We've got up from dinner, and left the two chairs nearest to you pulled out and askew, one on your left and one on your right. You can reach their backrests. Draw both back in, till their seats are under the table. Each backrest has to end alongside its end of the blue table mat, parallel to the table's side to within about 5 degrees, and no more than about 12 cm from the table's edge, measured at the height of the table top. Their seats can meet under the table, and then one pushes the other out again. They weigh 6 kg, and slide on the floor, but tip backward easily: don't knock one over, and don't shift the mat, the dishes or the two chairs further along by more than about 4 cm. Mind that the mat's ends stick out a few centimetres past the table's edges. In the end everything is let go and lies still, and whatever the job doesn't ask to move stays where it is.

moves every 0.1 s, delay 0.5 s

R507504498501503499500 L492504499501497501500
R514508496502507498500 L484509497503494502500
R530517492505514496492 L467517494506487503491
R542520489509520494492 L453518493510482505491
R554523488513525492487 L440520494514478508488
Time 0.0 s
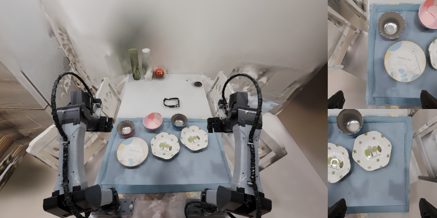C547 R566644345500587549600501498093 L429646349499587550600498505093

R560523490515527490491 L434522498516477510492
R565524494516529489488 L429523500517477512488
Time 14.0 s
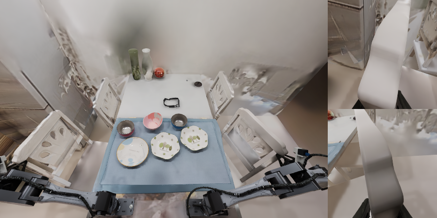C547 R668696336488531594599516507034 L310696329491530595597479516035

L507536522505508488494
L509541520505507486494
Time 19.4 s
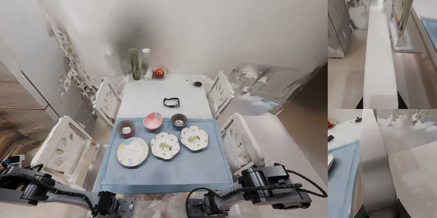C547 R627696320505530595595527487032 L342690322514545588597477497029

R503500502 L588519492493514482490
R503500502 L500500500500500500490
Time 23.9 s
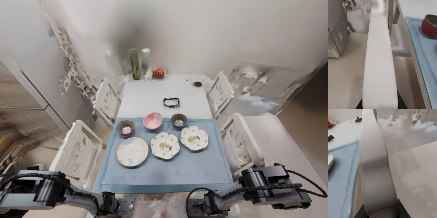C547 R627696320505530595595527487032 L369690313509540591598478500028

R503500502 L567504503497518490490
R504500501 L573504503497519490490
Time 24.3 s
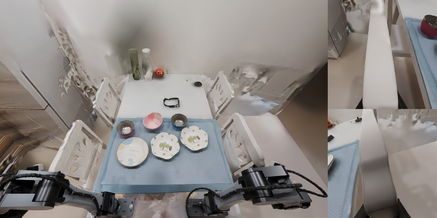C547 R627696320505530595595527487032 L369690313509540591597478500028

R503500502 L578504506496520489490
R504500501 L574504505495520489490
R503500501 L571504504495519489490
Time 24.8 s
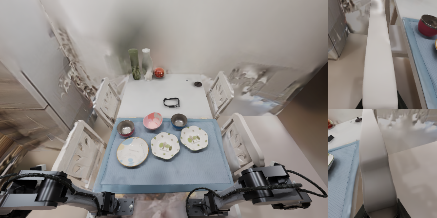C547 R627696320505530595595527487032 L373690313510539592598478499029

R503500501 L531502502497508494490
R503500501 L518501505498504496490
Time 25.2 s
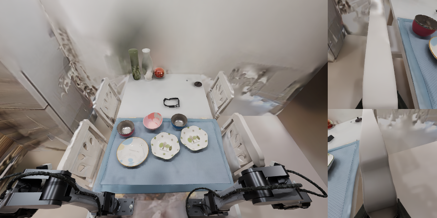C547 R627696320505530595595527487032 L378690314511538592598479497029

R503500502 L504500507
R504500501 L505500506
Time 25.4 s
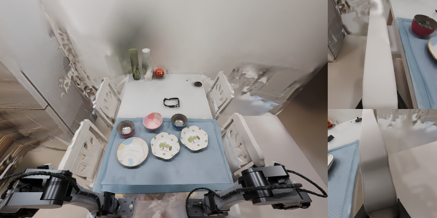C547 R627696320505530595595527487032 L379690314512538592598479497029

R504500502 L506500505
R503500502 L506499505
R503500502 L506499505
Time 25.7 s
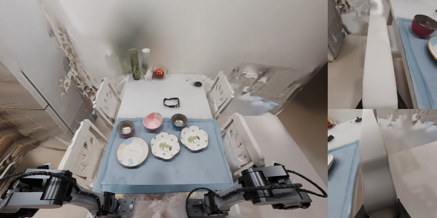C547 R627696320505530595595527487032 L379690314511538592598479497029

R503500502 L506500505
R503500501 L506500505
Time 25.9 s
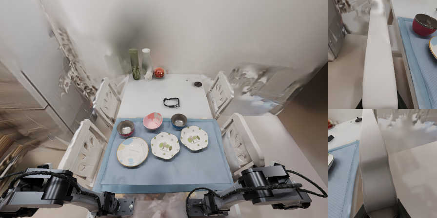C547 R627696320505530595595527487032 L379690314511539592598479497029

R503500501 L506500504
R503500502 L507500504
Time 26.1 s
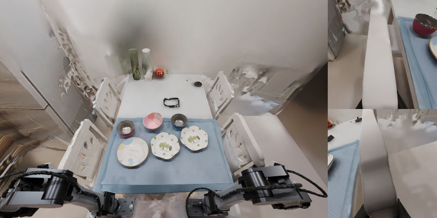C547 R627696320505530595595527487032 L378690314511539591598479497028

R503500502 L507500503
R503500502 L507500504
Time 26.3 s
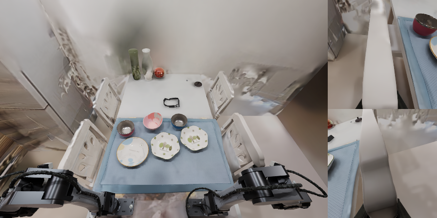C547 R627696320505530595595527487032 L378690315511539591598479497028

R503500501 L507500504
R503500502 L506500503
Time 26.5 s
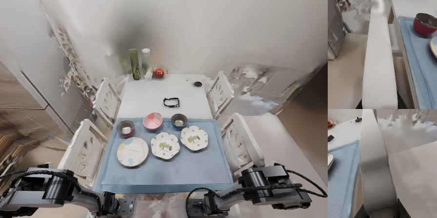C547 R627696320505530595595527487032 L378690315511540591598479497028

R504500502501500499521 L501500503501501499524
R503500501501500500521 L496500503501501499524
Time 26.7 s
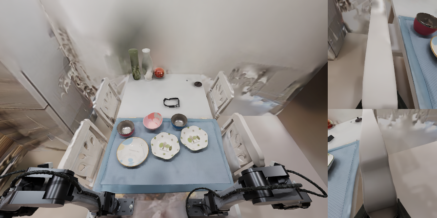C547 R627696320505530595595527487032 L378690315511540591598479498028

R504493496499501499540 L495494496499499499540
R508485489497501491540 L492489484498494498540
R511470481493503488532 L494479472495490496533
R515455473490504485513 L496469464492487495514
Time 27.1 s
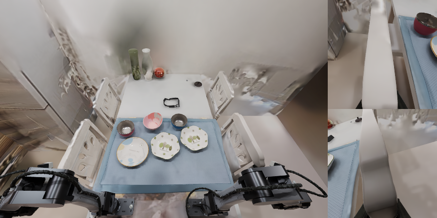C547 R627696320505530595595527487032 L378690315511540591598479498029

R516445469487505483500 L498463460489487495500
R513446468485505484500 L501463459488486492500
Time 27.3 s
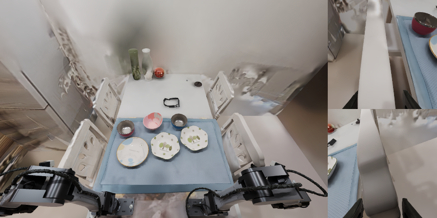C547 R626696320503531595592536485056 L378690317513541590598481494055

R507459472486503486500 L504474464489488490500
R504470475487501488500 L506483468491489488500
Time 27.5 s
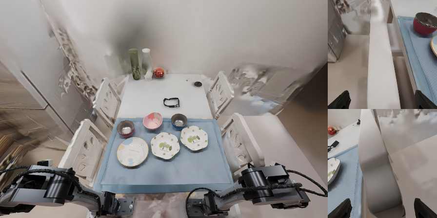C547 R625696319503531595590541484086 L377688316511541591598483495085

R503483483490499488500 L508495478494493488500
R504491488492497487500 L508502484496495489500
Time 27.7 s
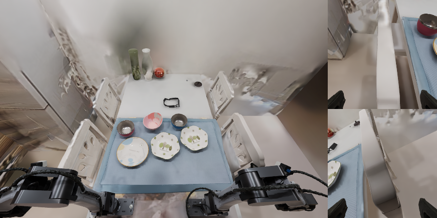C547 R627689316507534594589539479092 L374681311505544590599486501093

R505494492493496485500 L507506489497496490500
R507493493494496483500 L505506489498496492500
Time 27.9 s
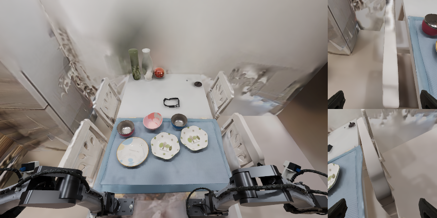C547 R629680312512539591589536473093 L372674306498549587599489508093

R509492493494496482500 L504506489498496493500
R510491493495496481500 L503505490498496494500
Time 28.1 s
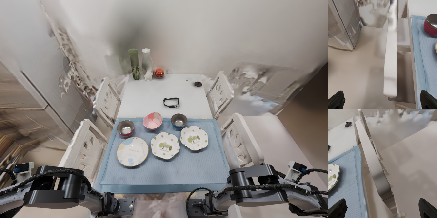C547 R629676309514542589588537469093 L372670303496552586599488512093

R510491494495496482500 L502505492499496494500
R508493496496496485500 L502504495499498496500
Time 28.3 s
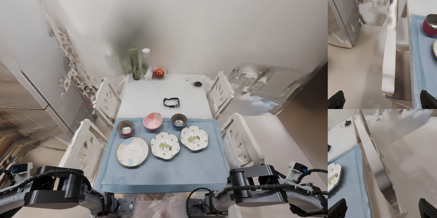C547 R628676308513544589586539468093 L373670303497553585598486513093

R505497498498496490500 L501503497500499497500
R502500499499497494500 L500503499
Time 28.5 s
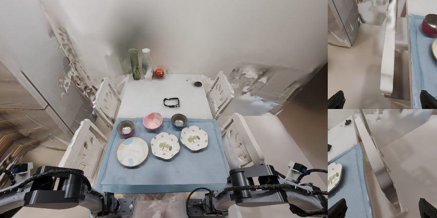C547 R628676308513545589586539468093 L373670302497553585598485513093

R501501499500499497500 L500503500
L499503500
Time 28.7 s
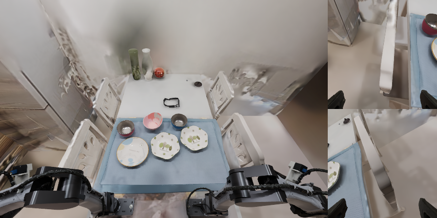C547 R629675307515545588588534468093 L374670301497554584597483515093

L500502500
R499502501
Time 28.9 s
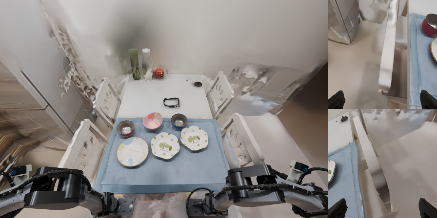C547 R630674307516546587591528468093 L374670300497555584597481516093

R498502501
R498502501
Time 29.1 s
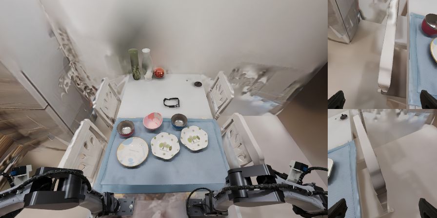C547 R630674306517546587592524470093 L374671300497555584597481516093

R498502501
R498502501
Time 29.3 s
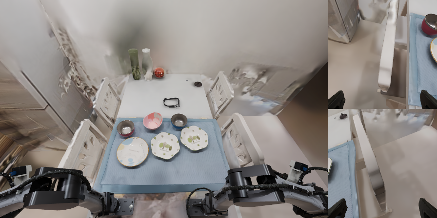C547 R631674306517546587593522470093 L374671300497555584597480516093

R498501501
hold
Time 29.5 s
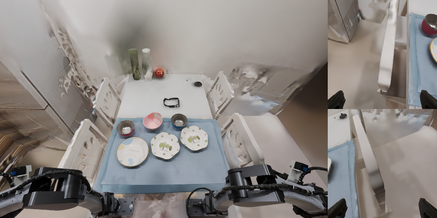C547 R631674306518546587593522470093 L374671300497555584597480516093

hold
hold
hold
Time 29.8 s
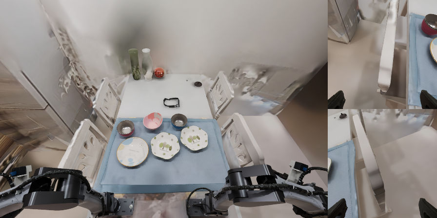C547 R631674306518546587593522470093 L374671300497555584597480516093

hold
hold
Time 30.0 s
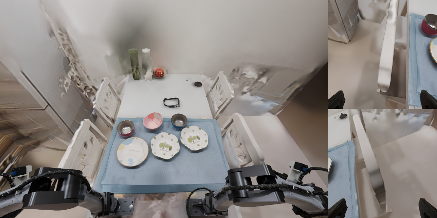C547 R631674306517546587593523470093 L374671300497555584596479516093

hold
hold
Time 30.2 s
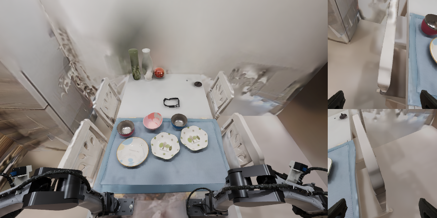C547 R630674306517546587592523469093 L374671300497555584596479516093

hold
hold
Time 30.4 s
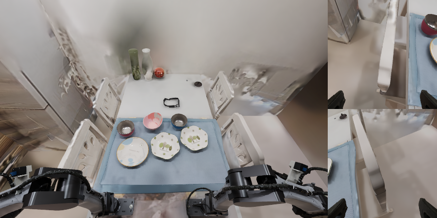C547 R630674306517546587592523469093 L374671300497555584596479516093

hold
hold
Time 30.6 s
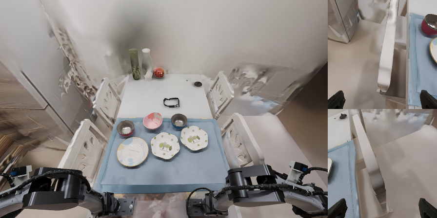C547 R630674306517546587592523469093 L374671300497555584596479516093

hold
hold
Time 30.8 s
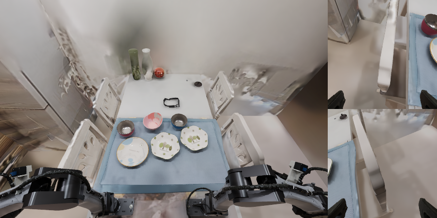C547 R630674306517546587592523469093 L374671300497555584596480516093

done
